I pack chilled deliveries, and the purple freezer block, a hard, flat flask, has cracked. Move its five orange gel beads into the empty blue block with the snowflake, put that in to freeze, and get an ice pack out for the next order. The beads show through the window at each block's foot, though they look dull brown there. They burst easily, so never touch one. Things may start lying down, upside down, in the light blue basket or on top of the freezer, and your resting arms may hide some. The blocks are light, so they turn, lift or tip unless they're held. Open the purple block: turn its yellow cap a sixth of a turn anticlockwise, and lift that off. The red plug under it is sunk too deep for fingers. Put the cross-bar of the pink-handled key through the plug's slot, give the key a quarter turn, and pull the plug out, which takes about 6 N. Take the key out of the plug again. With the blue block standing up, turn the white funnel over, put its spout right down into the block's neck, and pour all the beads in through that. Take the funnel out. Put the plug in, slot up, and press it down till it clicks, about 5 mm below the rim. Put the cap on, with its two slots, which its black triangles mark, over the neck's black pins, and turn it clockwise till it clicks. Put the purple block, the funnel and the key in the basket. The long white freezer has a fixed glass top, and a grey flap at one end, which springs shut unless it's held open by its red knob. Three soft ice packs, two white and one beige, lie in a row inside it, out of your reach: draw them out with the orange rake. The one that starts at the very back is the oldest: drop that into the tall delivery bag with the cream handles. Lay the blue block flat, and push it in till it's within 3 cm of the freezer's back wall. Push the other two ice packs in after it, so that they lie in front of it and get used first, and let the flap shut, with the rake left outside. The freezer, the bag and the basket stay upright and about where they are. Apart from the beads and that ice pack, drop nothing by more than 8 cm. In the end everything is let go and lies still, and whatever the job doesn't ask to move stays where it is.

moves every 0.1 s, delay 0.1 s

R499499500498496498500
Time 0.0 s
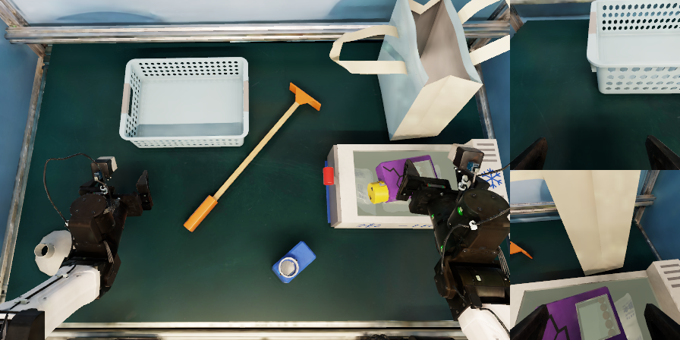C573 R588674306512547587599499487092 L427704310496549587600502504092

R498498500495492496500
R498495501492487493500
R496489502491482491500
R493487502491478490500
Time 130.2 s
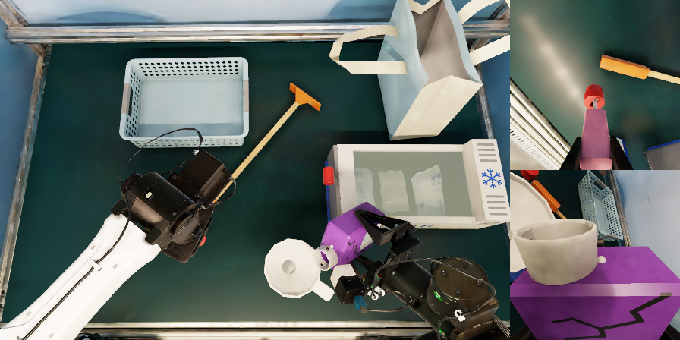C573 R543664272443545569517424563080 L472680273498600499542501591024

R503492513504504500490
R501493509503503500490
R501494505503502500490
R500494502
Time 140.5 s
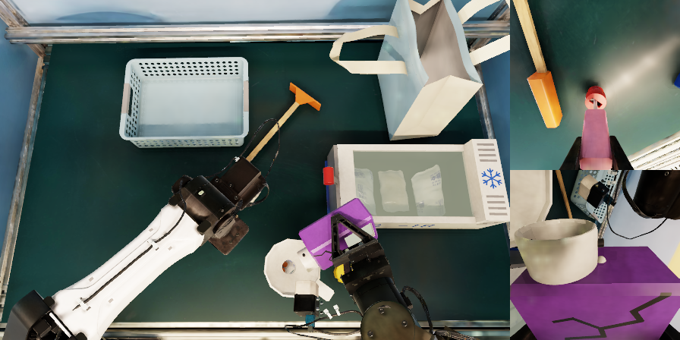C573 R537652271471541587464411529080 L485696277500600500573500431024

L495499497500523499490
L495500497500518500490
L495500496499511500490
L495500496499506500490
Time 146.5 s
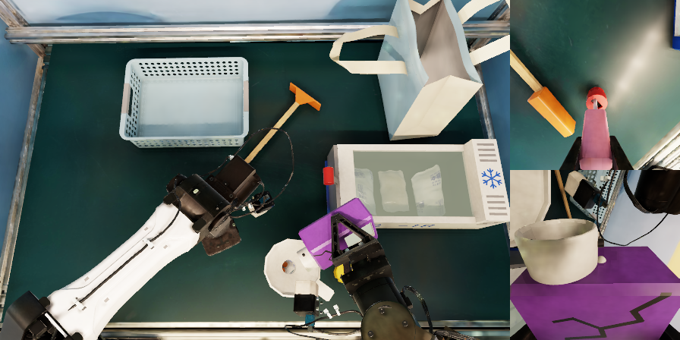C573 R537652271471540587464411529080 L483696277501600499545498411024

L499500499500469501490
L500500499500468501490
L499500499500468501490
L499500499500468501490
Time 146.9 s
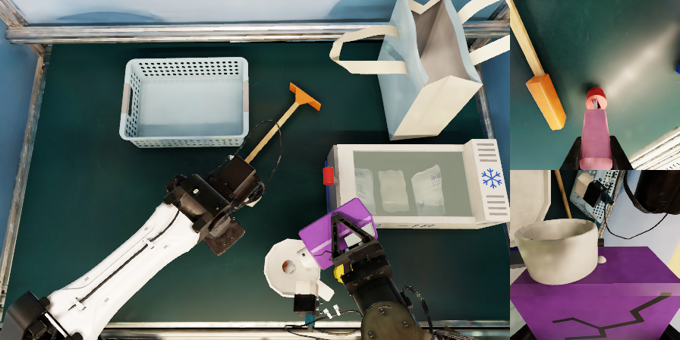C573 R537652271471540587464411529080 L483696277501600499569498427024

L500500499500469501490
L499500499500469501490
L499500499500474501490
L499500499500479501490
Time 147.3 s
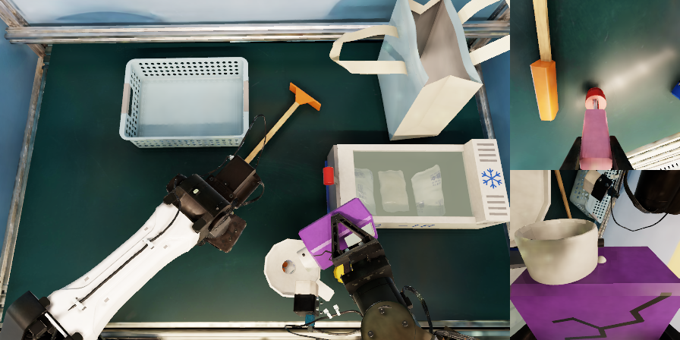C573 R537652271471540587464411529080 L484696277501600498586498450024

L499500499500487501490
L499500499500492501490
L499500499500495501490
L499500500501497501490
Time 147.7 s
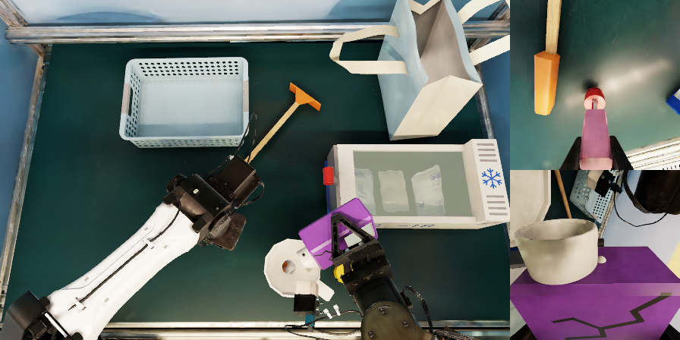C573 R537652271471540587464411529080 L484696277502600498592498461024

hold
hold
hold
hold
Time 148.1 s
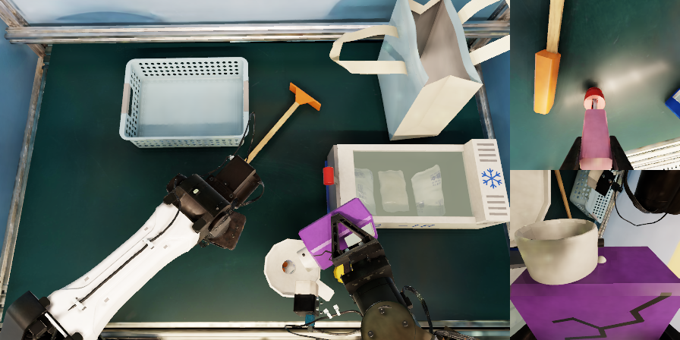C573 R537652271471540587464411529080 L484696277502600498593498463024

L499500499500496501490
L499500500500492501490
L498500500500484501490
L498500500500479501490
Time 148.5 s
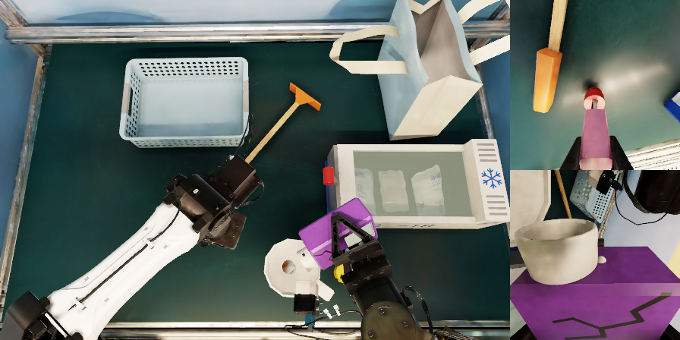C573 R537652271471540587464411529080 L484696277502600498595498468024

L499500500500474501490
L499500500500472501490
L499500500500471501490
L498500500500470501490
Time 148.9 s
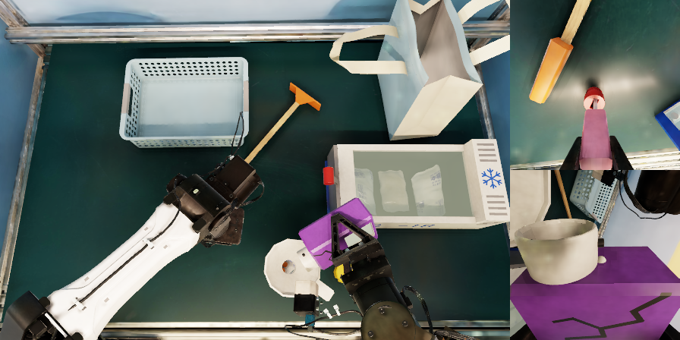C573 R537652271471540587464411529080 L484696277502600498600498491024

L498500500500470501490
L498500500500470501490
L499500500500470501490
L499500500500470501490
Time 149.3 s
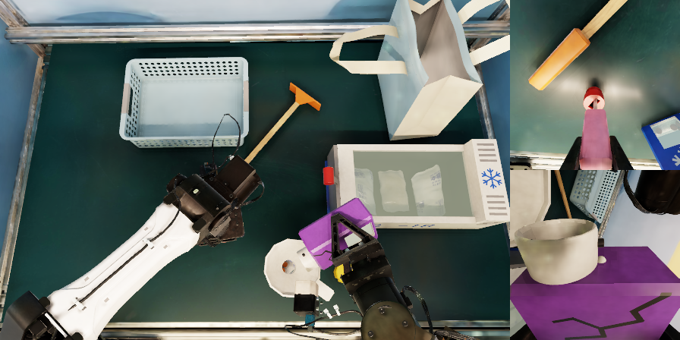C573 R537652271471540587464411529080 L484696277502600498598499520024

L498500500500470501490
L498500500500470501490
L498500500500469501490
L498500499500469501490
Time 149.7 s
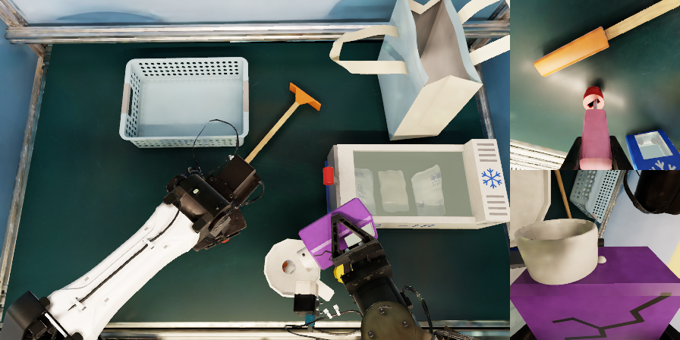C573 R537652271471540587464411529080 L484696277502600498588499547024

L498500499500469501490
L498500499499470501490
L497500499499470501490
L497500499499470501490
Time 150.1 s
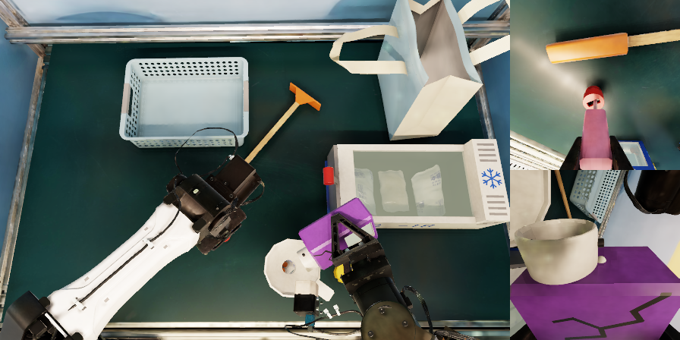C573 R537652271471540587464411529080 L484696277502600499571499571024

L498500498499470501490
L498500498499470501490
L498500498499474501490
L498500498499478501490
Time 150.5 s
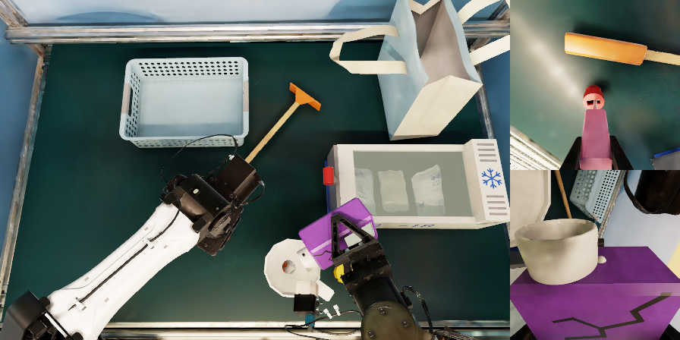C573 R537652271471540587464411529080 L484696277502600499548500588024

L498500498499486501490
L498500498499492501490
L498500498499496501490
L498500498
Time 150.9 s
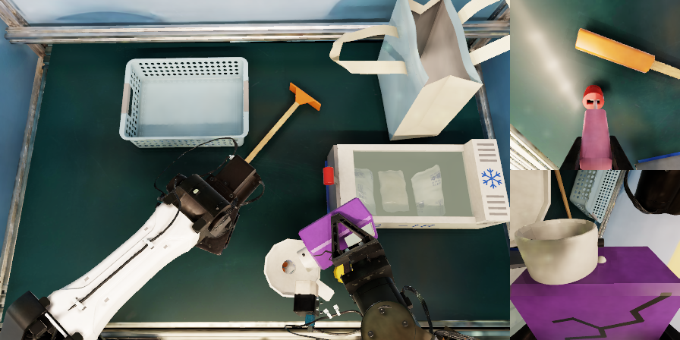C573 R537652271471540587464411529080 L484696277503600499535500594024

L498500498
L498500498
L498500498
L498500498
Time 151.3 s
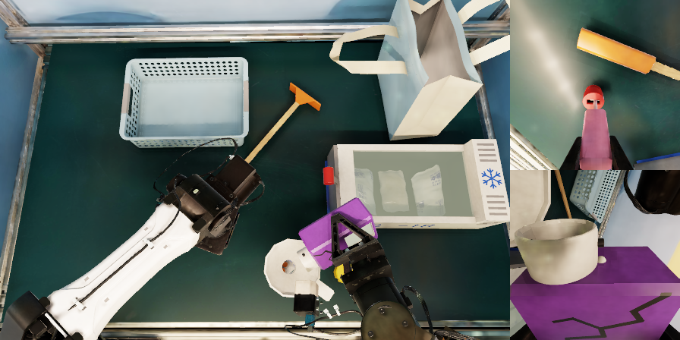C573 R537652271471540587464411529080 L484696277502600499533500594024

L498500498
L498500498
L498500498
L498500499
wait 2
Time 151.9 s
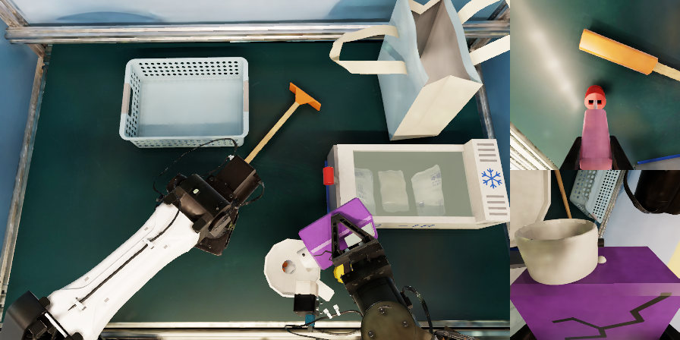C573 R537652271471540587464411529080 L484696277502600498533501594024

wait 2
L500497500501500500490
L500494500502500499490
L500493500
L500493501503500499490
L500490501503500498490
L500488501504500497490
L500487501504500497490
L501486501504500497490
L501488501504500498490
L501491501503500498490
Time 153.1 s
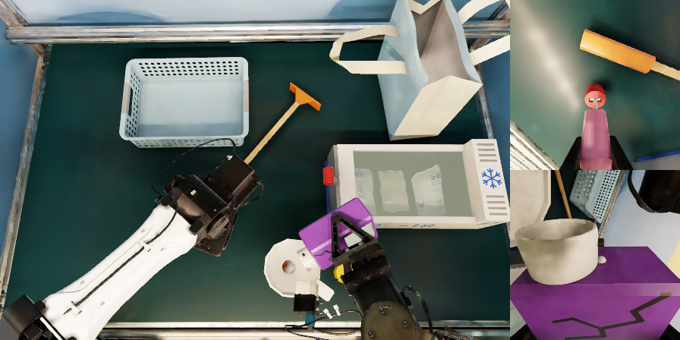C573 R537652271471540587464411529080 L483694277503600499533500594024

L500491501503500498490
L500491502503500498490
L501491501503500498490
L501492501503500498490
L500494501
L500498501
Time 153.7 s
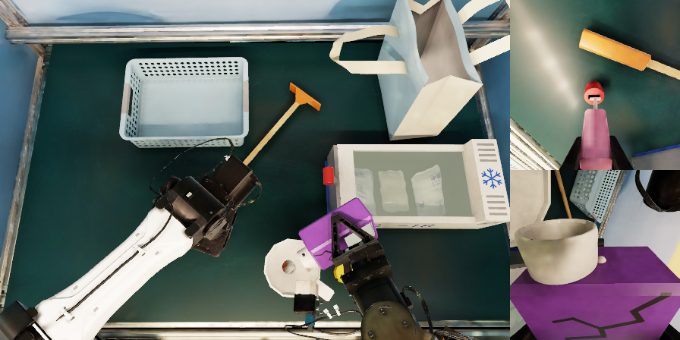C573 R537652271471540587464411529080 L483692277504600501533497594024

hold
L500502501
L500502501
L500502501
L500502500
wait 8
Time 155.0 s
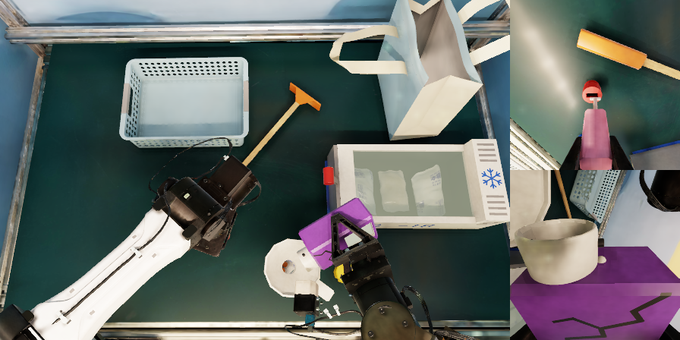C573 R537652271471540587464411529080 L484692277505600503533496594024

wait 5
L499493500
L499485500500501501490
L491477511502504504490
L485469524504507506490
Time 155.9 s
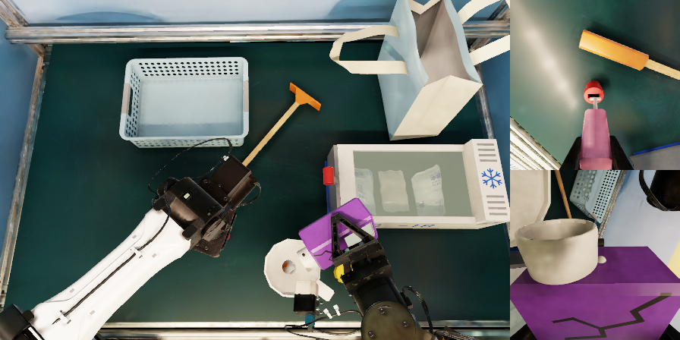C573 R537652271471540587464411529080 L483691277504600502533496594024

L479470534506508507490
L473478537505508508490
L471484533504509509490
L472486534504510510490
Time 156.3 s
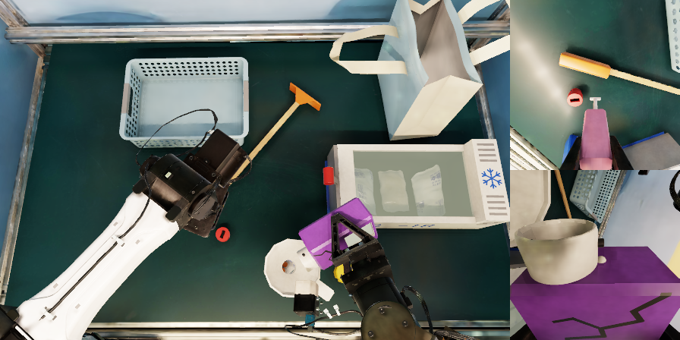C573 R537652271471540587464411529080 L479681288502599510538490592024

L474486536505511509490
L475486538506511509490
L475489540506511509490
L476491542507510509490
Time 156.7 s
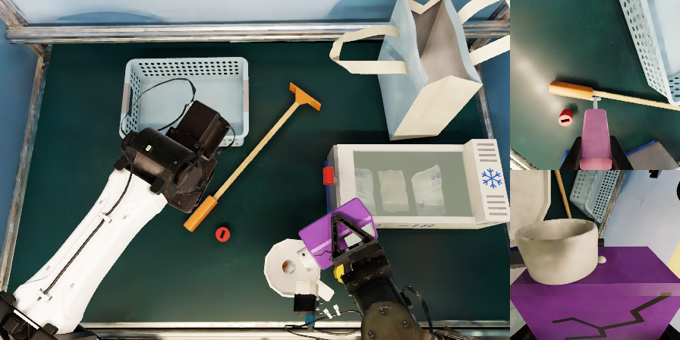C573 R537652271471540587464411529080 L471677299496599516545487588024

L477492544508510509490
L483495535506508508490
L483496537507508508490
L482497542508508509490
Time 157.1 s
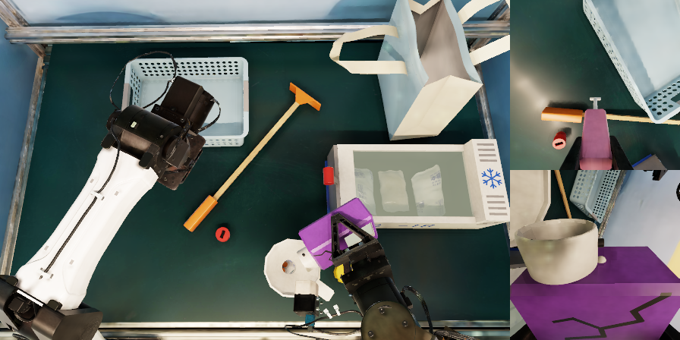C573 R537652271471540587464411529080 L465676309490597522552486584024

L478498548508508509490
L482497541507506508490
L481500540507506509490
L481502541507507510490
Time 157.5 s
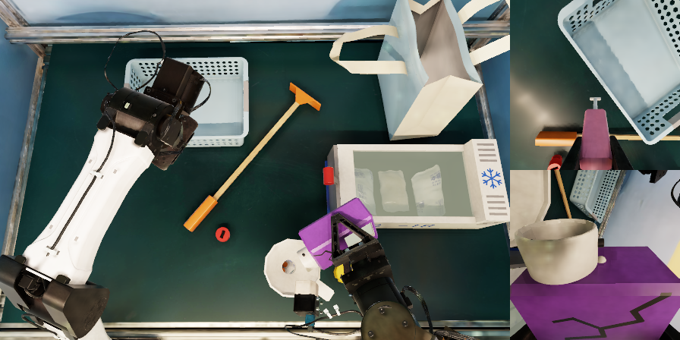C573 R537652271471540587464411529080 L459676319485595527557487581024

L477504547507508511490
L481502538506506509490
L480505538506505509490
L480506539506505510490
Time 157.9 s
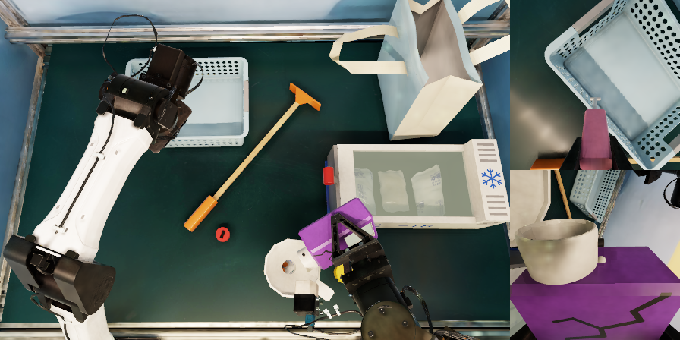C573 R537652271471540587464411529080 L454679329479593530563489577024

L478508547507506511490
L482506539506504509490
L480509537505504510490
L480509538505505511490
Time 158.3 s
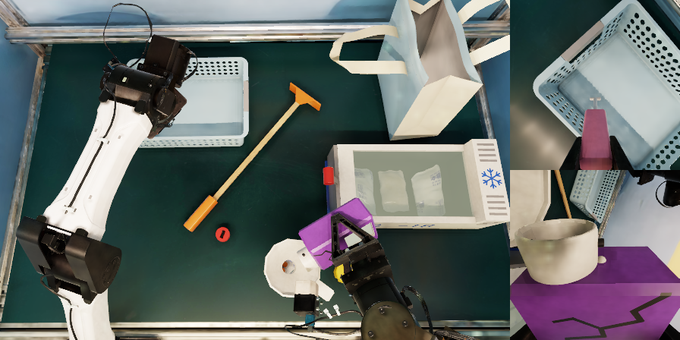C573 R537652271471540587464411529080 L448683338473590533566493574024

L478512544506505512490
L476517548506504511490
L476518547506503510490
L482512538506502508490
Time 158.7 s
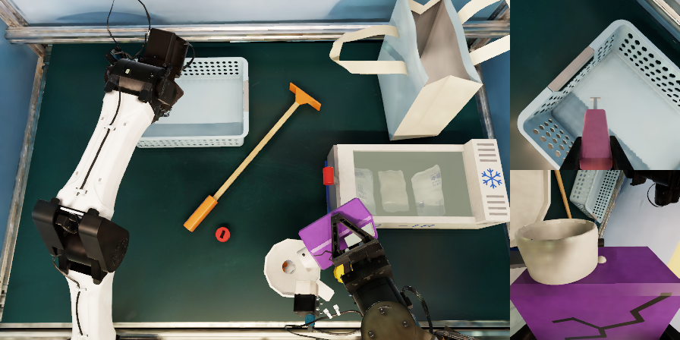C573 R537652271471540587464411529080 L443689348466587536570497572024

L486513526505502507490
L490514517503502506490
L491516514503501505490
L492518511502501504490
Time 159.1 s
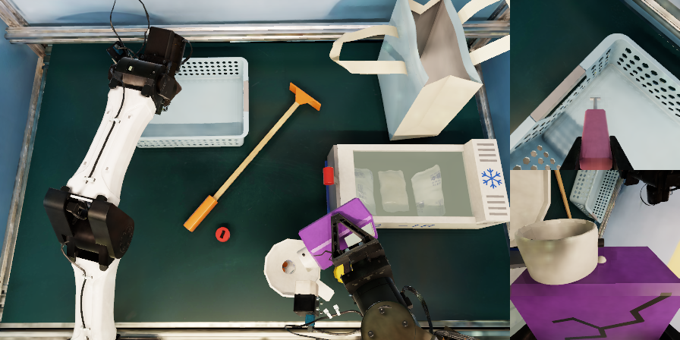C573 R537652271471540587464411529080 L440694354463585538571500570024

L493519510502500503490
L493517509502500503490
L494513510503500502490
L494511510503500502490
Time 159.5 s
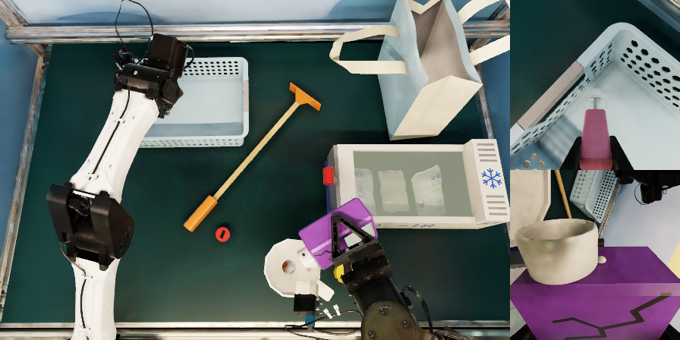C573 R537652271471540587464411529080 L440699354462585537572501570024

L494508509503499502490
L494507509503499502490
L493509508503499502490
L493511507502499502490
